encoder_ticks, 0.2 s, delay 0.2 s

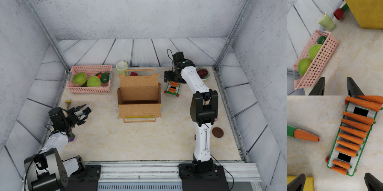R joints 10 126 114 -54 -2 12, 518 -211 129, 39 10 -91, -1 -99 -12, 91. L joints 21 66 20 15 42 67, 318 303 135, 83 -40 -39, -55 -52 -65, 35. Camera -140 -36 950, 55 1 -83, 0 -100 -2
2159,3485,3350,1430,2021,2184,91,2286,2797,2279,2213,2526,2808,35

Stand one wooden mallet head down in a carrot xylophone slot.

2192,3547,3395,1411,2191,2384,92,2316,2870,2396,2054,2436,2677,36
